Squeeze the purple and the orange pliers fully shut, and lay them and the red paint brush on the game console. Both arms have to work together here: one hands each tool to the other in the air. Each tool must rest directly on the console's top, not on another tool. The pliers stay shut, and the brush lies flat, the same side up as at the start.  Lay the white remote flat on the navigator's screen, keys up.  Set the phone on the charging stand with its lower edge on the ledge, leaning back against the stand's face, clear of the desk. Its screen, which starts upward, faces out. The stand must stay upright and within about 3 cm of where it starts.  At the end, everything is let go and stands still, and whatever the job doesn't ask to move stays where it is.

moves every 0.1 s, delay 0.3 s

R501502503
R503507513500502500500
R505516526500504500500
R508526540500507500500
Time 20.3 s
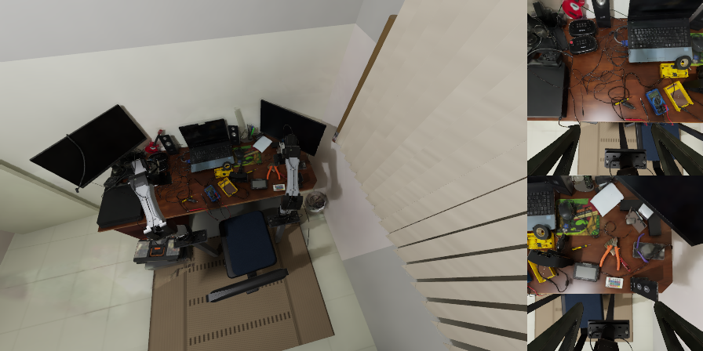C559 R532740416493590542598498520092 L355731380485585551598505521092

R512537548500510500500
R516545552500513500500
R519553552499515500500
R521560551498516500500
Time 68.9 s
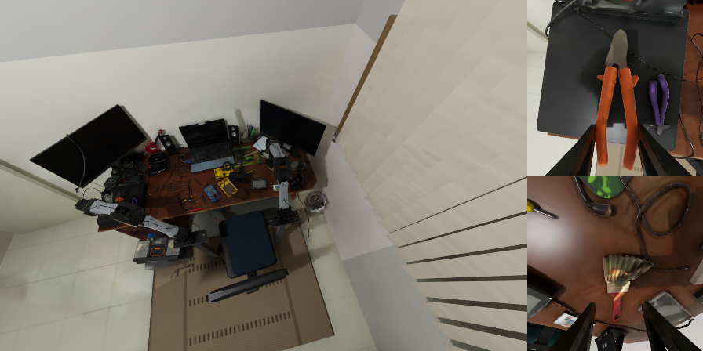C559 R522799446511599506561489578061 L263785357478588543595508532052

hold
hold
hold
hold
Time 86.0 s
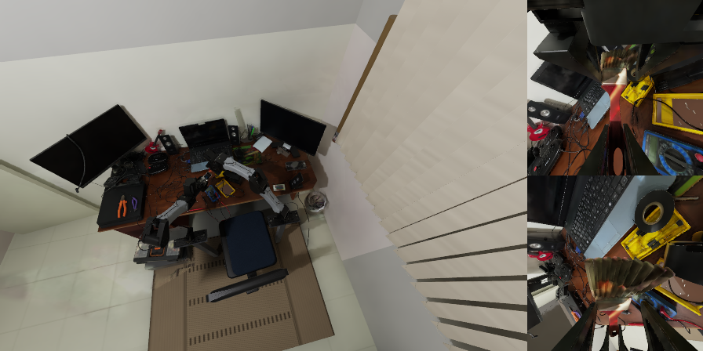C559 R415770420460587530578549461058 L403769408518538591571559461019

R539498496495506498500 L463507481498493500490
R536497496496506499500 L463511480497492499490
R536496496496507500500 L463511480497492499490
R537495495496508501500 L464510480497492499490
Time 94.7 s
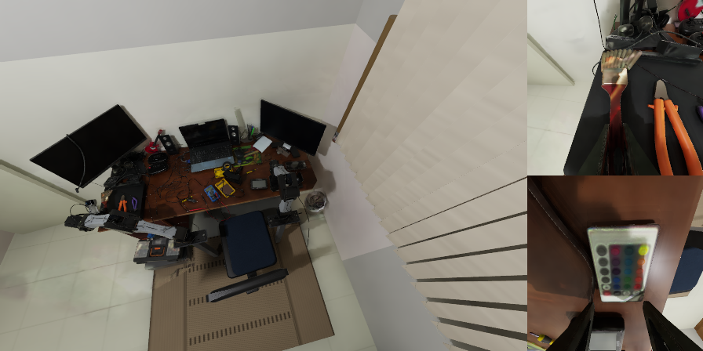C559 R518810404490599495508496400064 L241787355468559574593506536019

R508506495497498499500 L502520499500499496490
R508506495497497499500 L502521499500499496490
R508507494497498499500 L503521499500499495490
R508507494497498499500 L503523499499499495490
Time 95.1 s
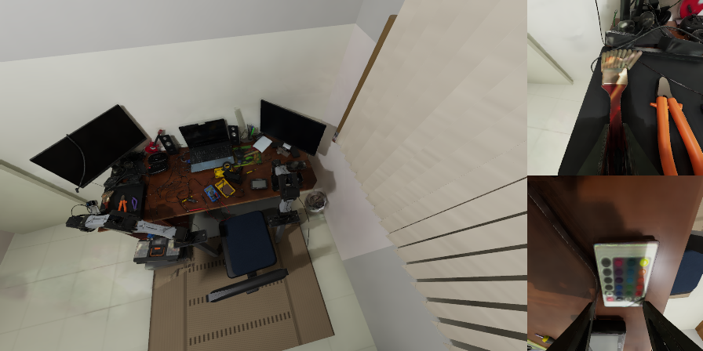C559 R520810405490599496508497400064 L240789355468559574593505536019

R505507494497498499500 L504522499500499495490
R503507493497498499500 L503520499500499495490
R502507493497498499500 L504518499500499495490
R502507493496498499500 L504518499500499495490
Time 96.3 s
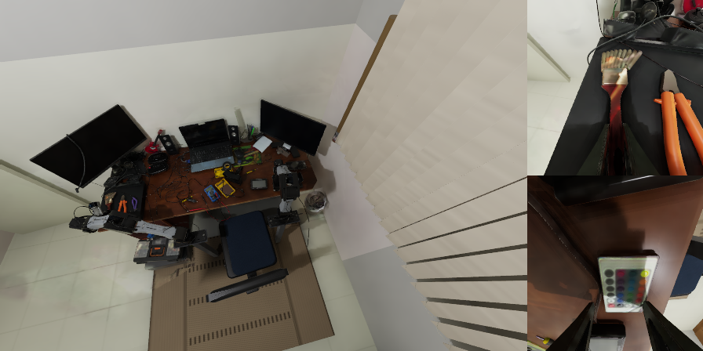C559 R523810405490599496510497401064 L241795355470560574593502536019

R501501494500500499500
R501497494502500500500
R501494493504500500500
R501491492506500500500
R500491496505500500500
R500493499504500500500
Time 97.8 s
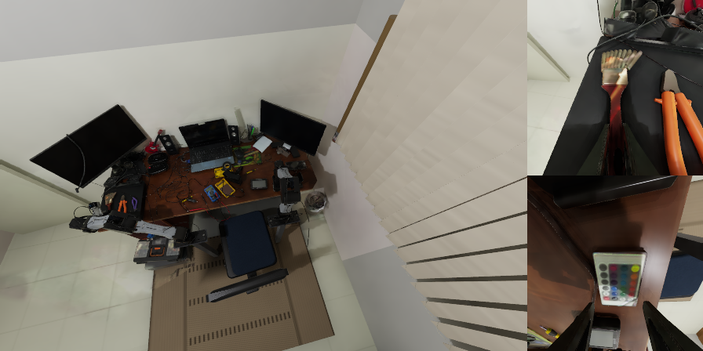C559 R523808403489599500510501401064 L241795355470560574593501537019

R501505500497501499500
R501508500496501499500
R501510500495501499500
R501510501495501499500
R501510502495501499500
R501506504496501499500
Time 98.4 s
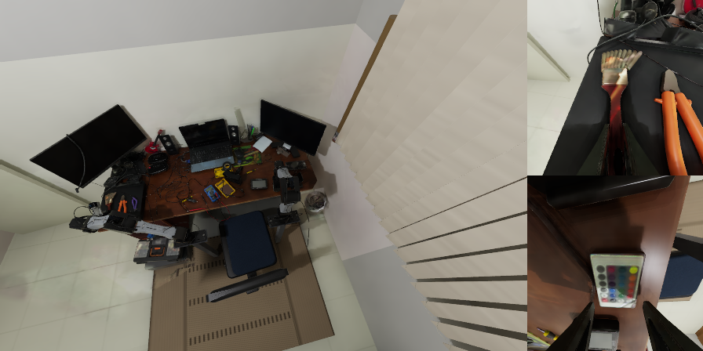C559 R523809402490599499510500401064 L241795355470560574593501537019

R501505504
R500502505
R500501505
R500501506
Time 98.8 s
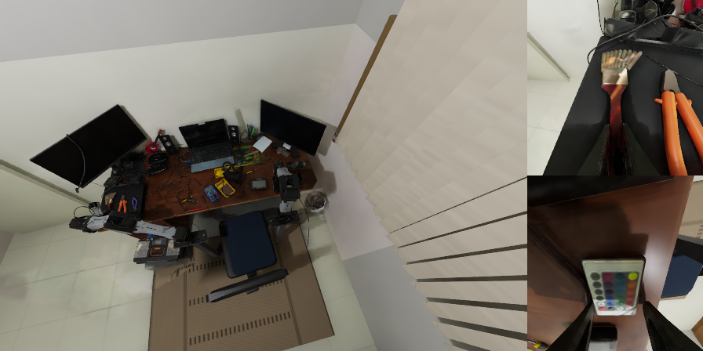C559 R523811402490599495510496401064 L241795355470560574593501537019

R501501505
R500501504
R500501502
hold
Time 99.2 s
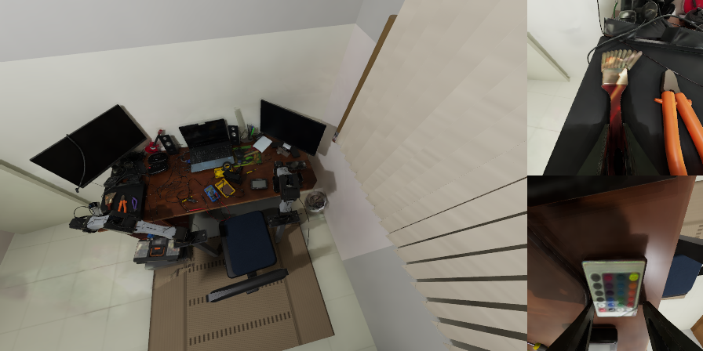C559 R523811402491599494510495401064 L241795355470560574593501537019

hold
hold
hold
R501501501500501500460 L500500500499500500514
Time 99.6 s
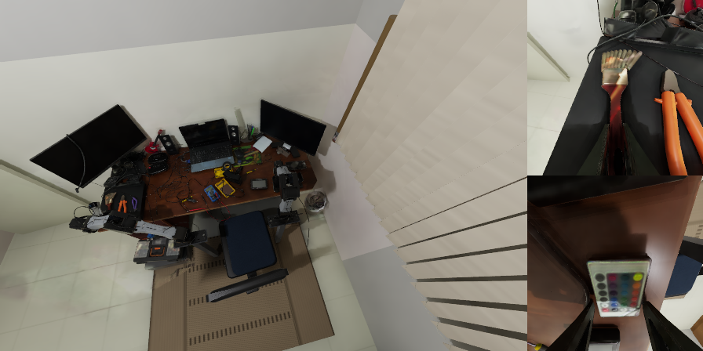C559 R523811403491599494510495401064 L241795355470560574593501537019

R501501500500501500460 L500500500499500500514
R500501499500500500460 L500500500500500500512
R500501499500500500460
R500501499500500500460
hold
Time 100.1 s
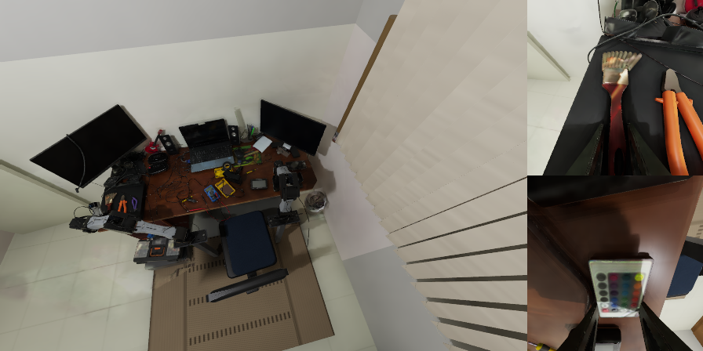C559 R523811403491599494510495401052 L241795355470560574593502537031

hold
hold
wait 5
R500501498
R500501498
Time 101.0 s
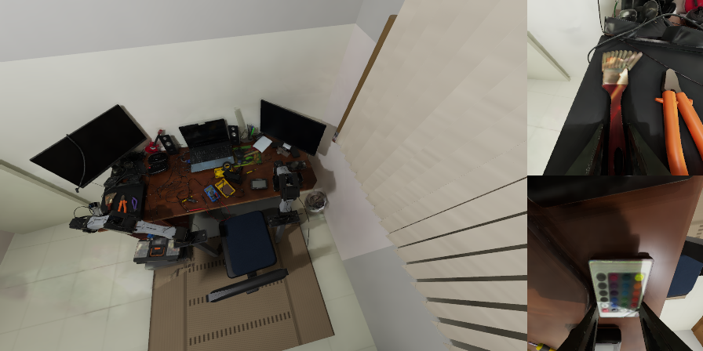C559 R523811403491599494510495401052 L241795355470560574593501537032

R500501498
R500501497
R500495498502500501490 L501496501
R500489498505500501490 L500492501500501501500
R496478499511500501490 L500484501500501503500
R493467503516499502490 L500475501500501505500
R486462508517499503490 L499465501500500507500
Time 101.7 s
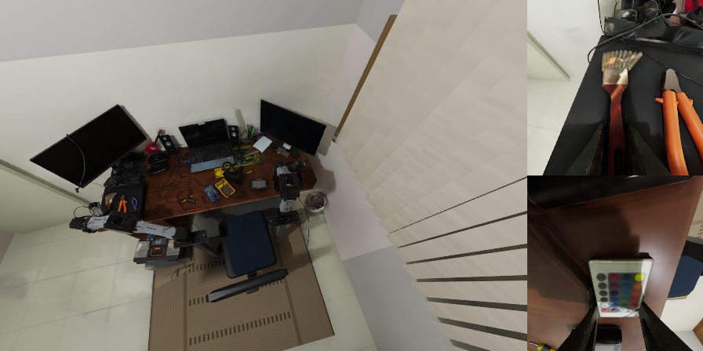C559 R523811403491599495510496401052 L241795355470560574593501537032

R477464508514498503490 L499455501500500509500
R470471506509498504490 L499447501500500511500
R467471509507499504490 L498441501500500512500
R465470513506500505490 L497445501500500512500
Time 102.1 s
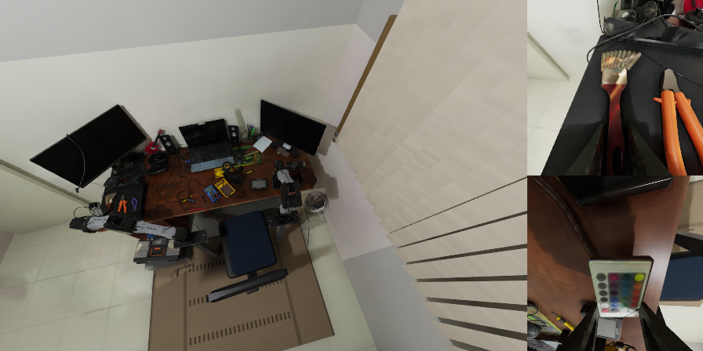C559 R521803404489599510511511401052 L241795355470560574593501537032

R462468517506501505490 L498453501500500510500
R461472516503502505490 L498463501500500508500
R460478514500502504490 L499467501500500507500
R461483514499503503490 L499468501500500507500
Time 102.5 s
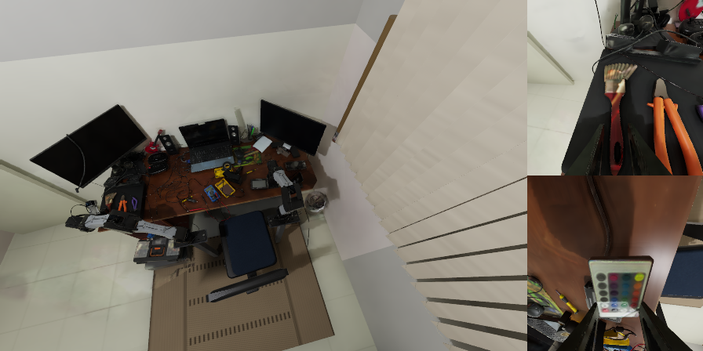C559 R511798405485598514514516402052 L241786355467558574593506537032

R463485513499503502490 L499468501500500507500
R471486511500503502490 L499468501500500507500
R476488510500503502490 L499468501500500507500
R479490510500502501490 L499471501500500506500
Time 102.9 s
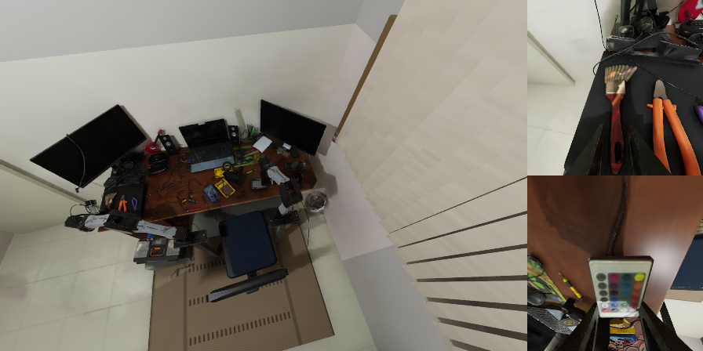C559 R498795408483598512515514402052 L241786355467558574593506537032

R480492509499502501490 L499481501500500504500
R482491508 L499494501
R484490507500501501490
R487492507 L499502501
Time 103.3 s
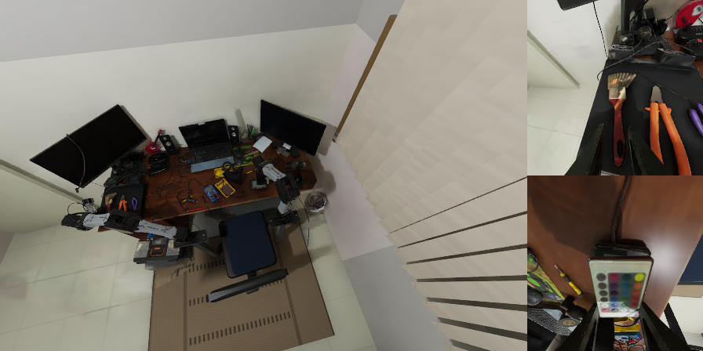C559 R492795409483598509513511401052 L241778355463556574592511537032

R489494507500500500490 L499501501
R491496506499500500490 L499501501
R491495507
R492492506
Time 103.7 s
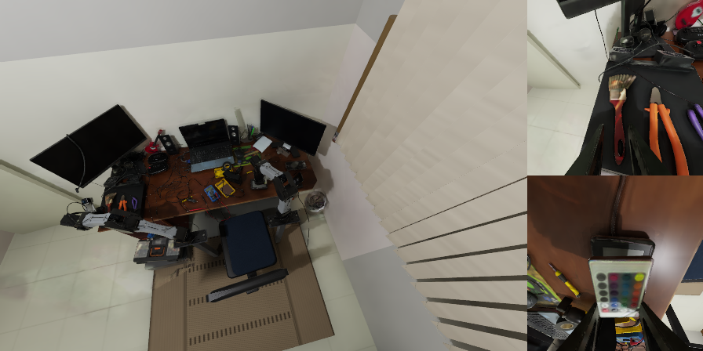C559 R489797409484599506512508401052 L241777354463556574592512537032

R492490506
R492489506
R492489505 L499502500
R492489505 L499503500
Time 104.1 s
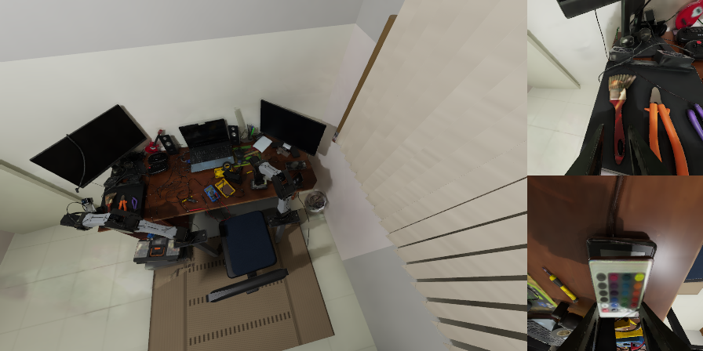C559 R489799409486599504512506401052 L241777354463556574592512537032

R492489506 L500503500
R494491505 L500504500
R496494502 L500504500
R498497500 L500504500
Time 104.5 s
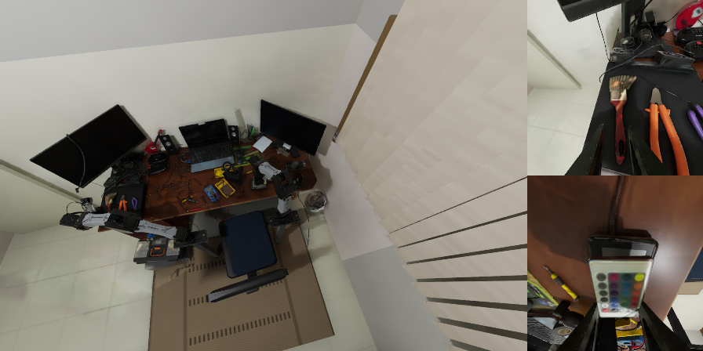C559 R488798410485599505512507401052 L241776354462556574592512537032

R499498500 L500504500
L500504500
L500504500
L500504500
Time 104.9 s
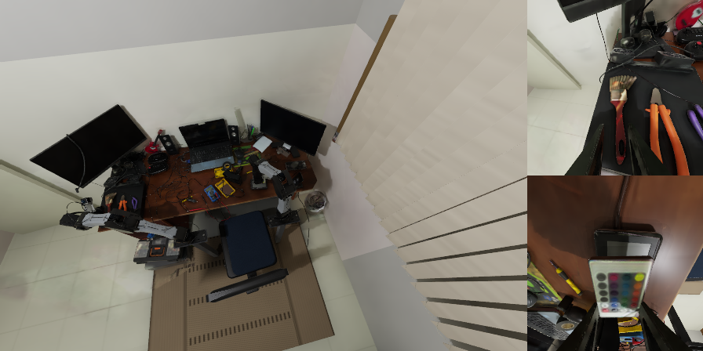C559 R487796411484599506512508401052 L241776354462556574592513537032

L500504500
L500503501
hold
hold
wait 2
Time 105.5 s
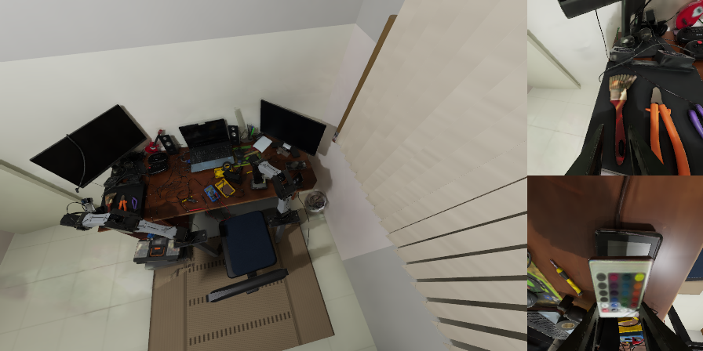C559 R487796411484599506512508401052 L240777354463556574592512537032

R500504499498500499490
R501508497497501498490
R501514497495501497490
R501518496494501496490
R501519496494501496490
R500512498496501497490
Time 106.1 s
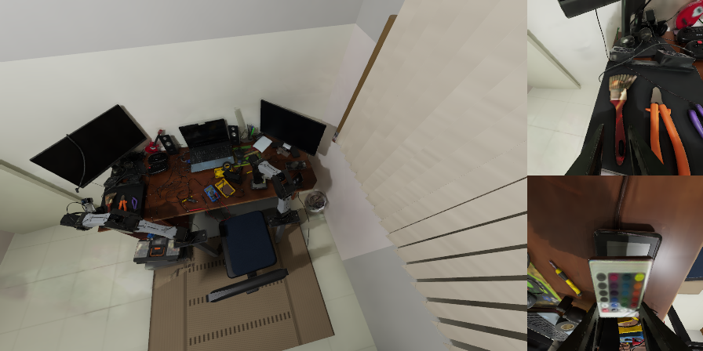C559 R487797411485599505512506401052 L240777354463556574592512537032

R499510499497500498490
R499509499497500498490
R499511498497500498490
R499510498497500498490
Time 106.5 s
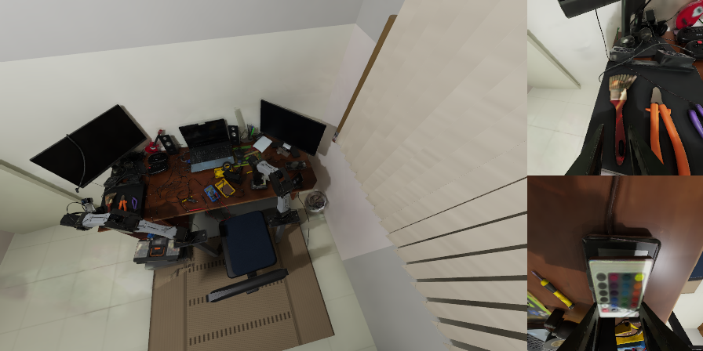C559 R487801410488599499511501401052 L240777354463556574592512537032

R499510498497500498490
R499510499497499498490
R499509499
R499506498
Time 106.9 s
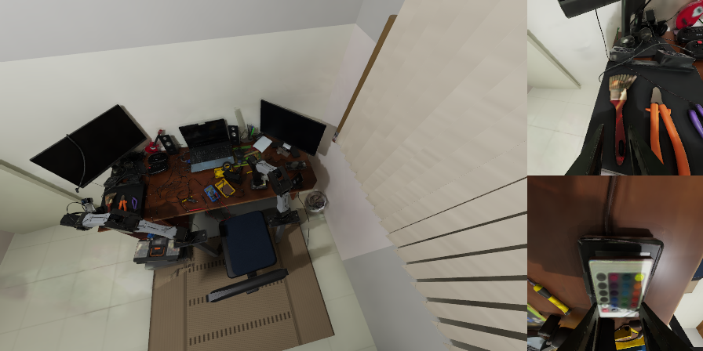C559 R487803410490599497511498401052 L240777354463556574592512537032

R499504498
R499503499
R500503499
R500503499
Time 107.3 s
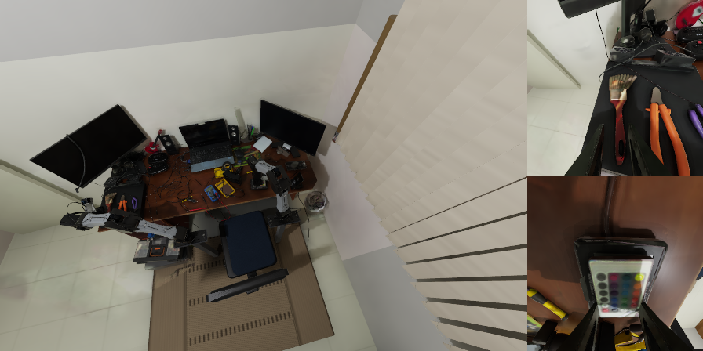C559 R487805410491599495511496401052 L240777354463556574592512537032

R500503498
R500502498
hold
hold
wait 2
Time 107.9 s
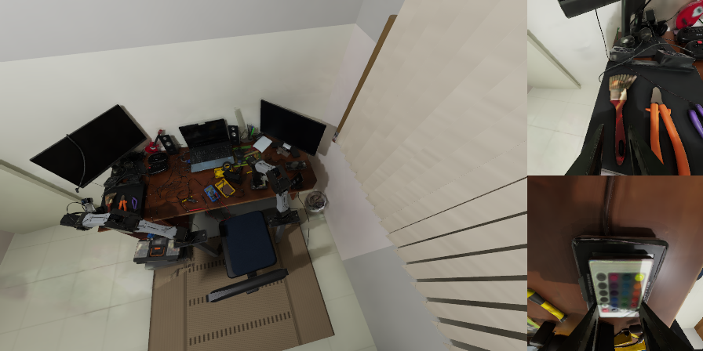C559 R487805410491599495511496401052 L240777354463556574592512537032

R500501499500500500540
R501501500500500500540
R501501500500500500532
hold
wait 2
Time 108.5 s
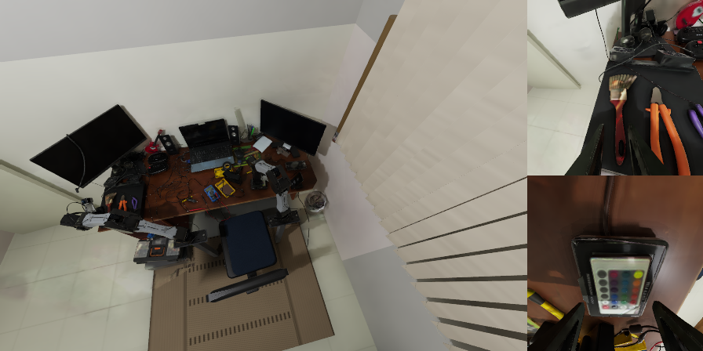C559 R487805410491599495511496401090 L240777354463556574592512537032

hold
R501495499502500501500
R501488499504500502500
R502475500508500505500
R504462502512500507500
R513459509513501506500
R521464514512501504500
R531475520509500500500
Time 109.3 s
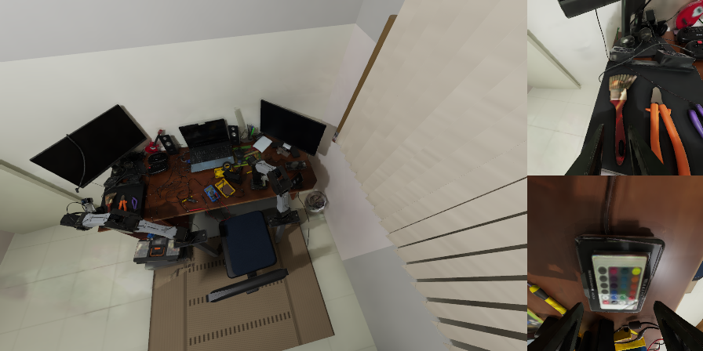C559 R487802410489599498511499401091 L240777354463556574592512537032

R536480522508499497500
R537480526508499496500
R535476530510498495500
R535474534510497495500
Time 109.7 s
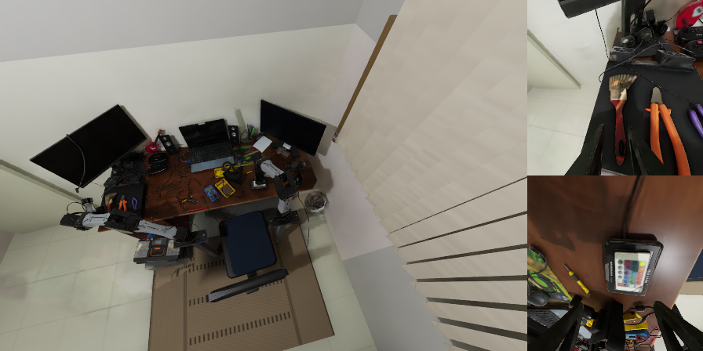C559 R492793414484598508509510401091 L240777354463556574592512537032

R536477533509497494500
R537483533507496493500
R538489531504496492500
R539495530502496491500
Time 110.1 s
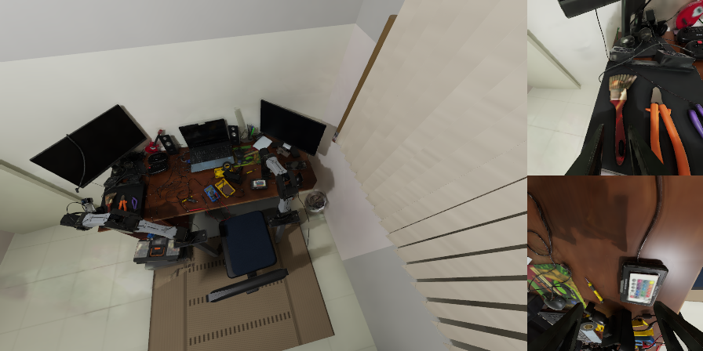C559 R503789423488598514509515402091 L240777354463556574592512537032

R539496530501496491500
R539499530500495491500
R540500530500494491500
R540503529499494491500
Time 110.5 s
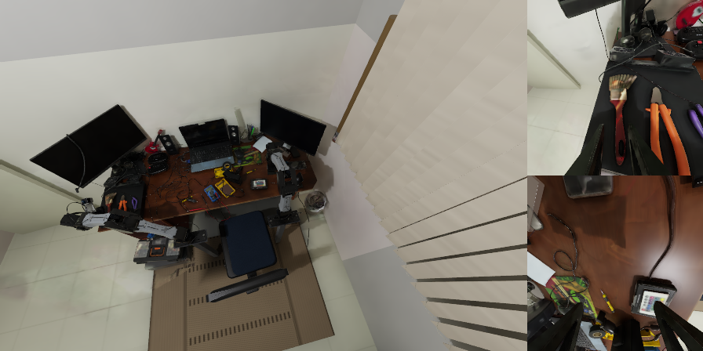C559 R514787432493599516511516402091 L240777354463556574592512537032

R540504528499494492500
R538506528498494492500
R535506525498494493500
R527504520499494494500
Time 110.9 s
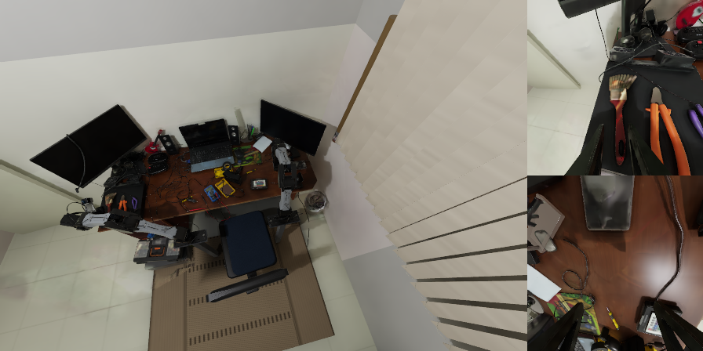C559 R525790441499599512515512402091 L240777354463556574592512537032

R522506514499495495500
R517507512498496496500
R516508510498498496500
R515507509498499497500
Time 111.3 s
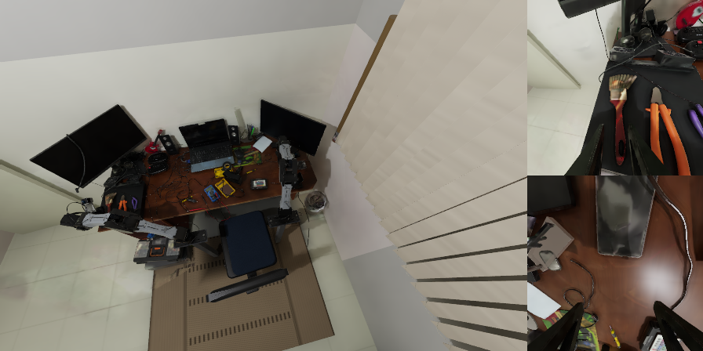C559 R534794447503600509520508402091 L240777354463556574592512537032

R514504508499499497500
R512502508
R510503506500500497500
R510503506499500498500
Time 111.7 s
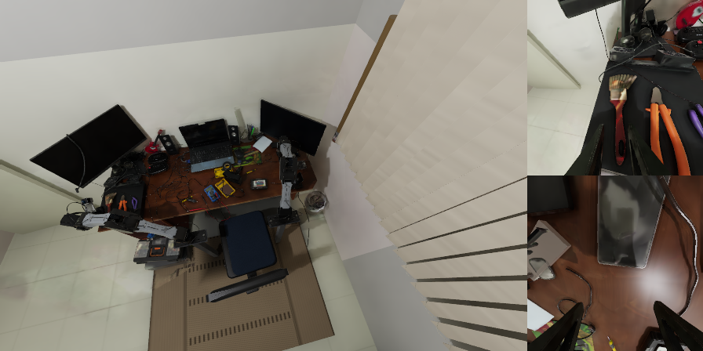C559 R537799449504600505523504403091 L240777354463556574592512537032

R510504506
R509502506
R508499505
R508497504
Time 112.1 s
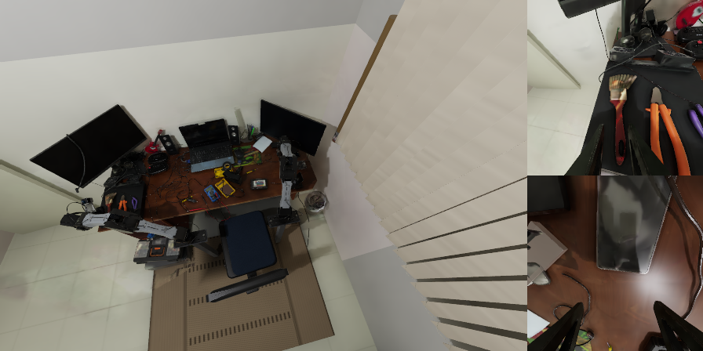C559 R537801450505600503524501403091 L240777354463556574592512537032

R508497503
R508497503
R507497504
R504498503
R502499502
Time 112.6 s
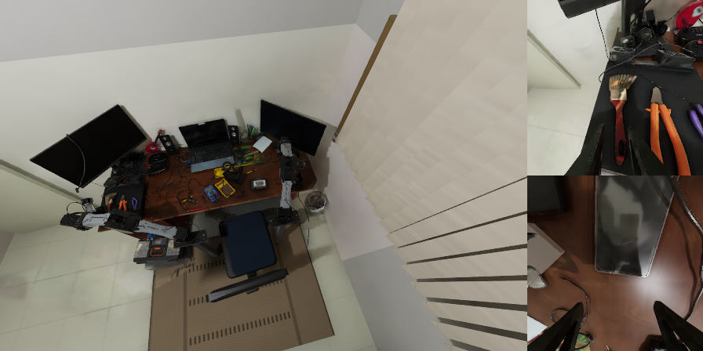C559 R538802450505600502524501403091 L240777354463556574592512537032

hold
hold
hold
R501506500498500500500
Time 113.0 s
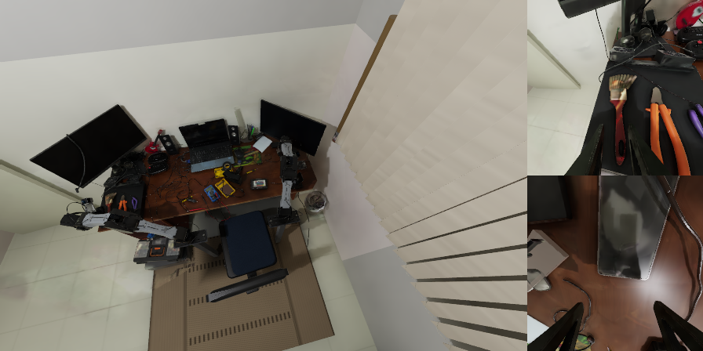C559 R540802451506600503523501403091 L240777354463556574592512537032

R503512500496500500500
R505521500493499500500
R507526499492499500500
R513520500494501500500
R518512500497503500500
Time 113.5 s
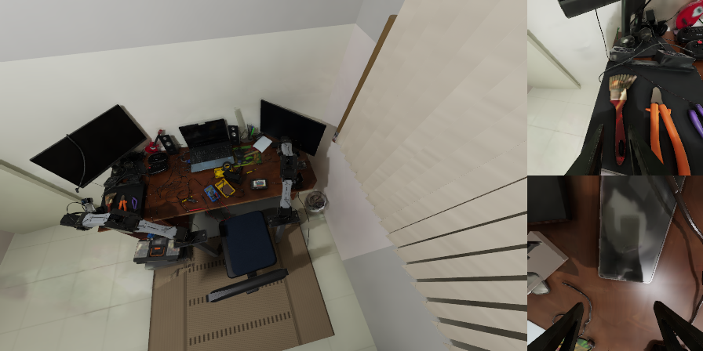C559 R540804452507600501524499403091 L240777354463556574592512537032

R523503502500505500500
R523500503501506500500
R515500502500504500500
R511501501500503500500
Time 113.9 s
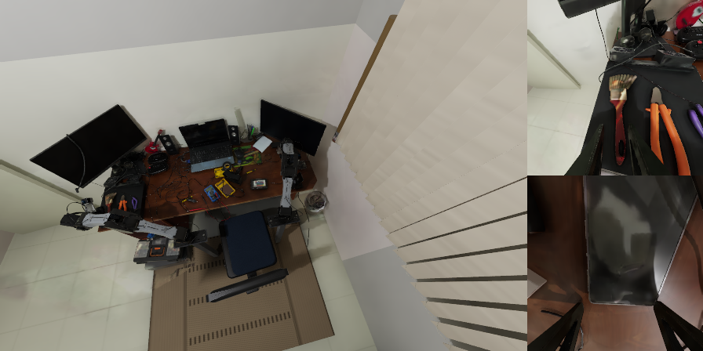C559 R545811451506600494522493403091 L240777354463556574592512537032

R509502500500502500500
R510501500500503500500
R510501500
R507501500
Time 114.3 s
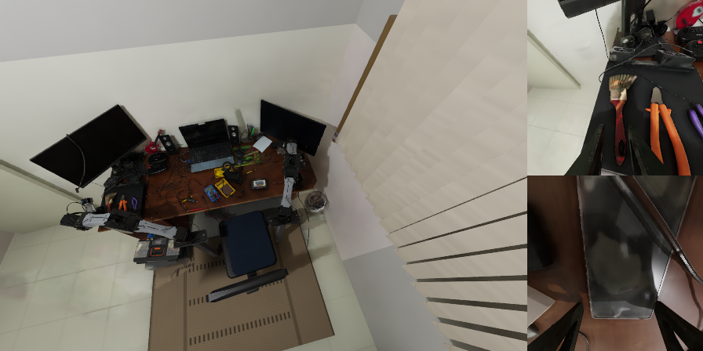C559 R551810453506600495517494402091 L240777354463556574592512537032

R506502500500502500500
R506502501
R508502501500502500500
R506502500
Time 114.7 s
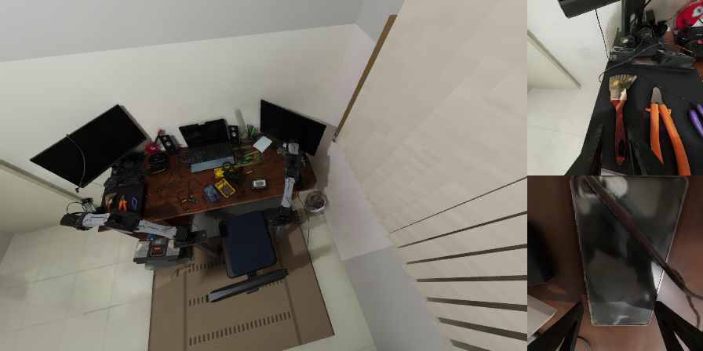C559 R554811453506600495514494401091 L240777354463556574592512537032

R503502500
hold
hold
hold
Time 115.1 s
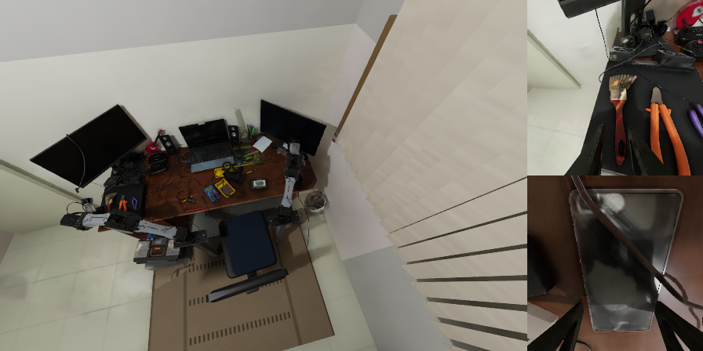C559 R556811453506600495512494401091 L240777354463556574592512537032

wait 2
R500500500500501500460
R500500500500501500460
R500500500500501500460
R500500500500501500460
R500500500500501500460
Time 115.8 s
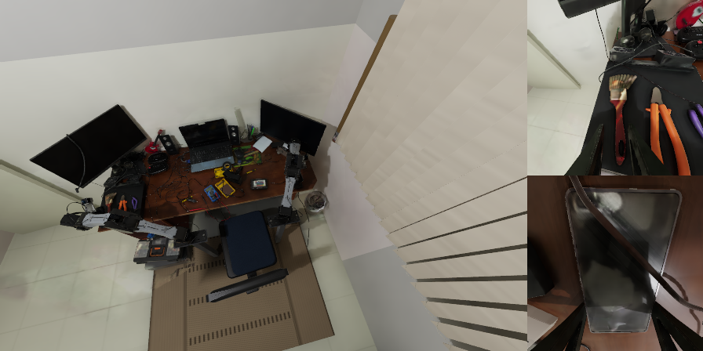C559 R556811453506600495512494401081 L240777354463556574592512537032

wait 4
R496496500501500501490
R493492500502500501490
R481492498
R470491497
R458491493
R450491491
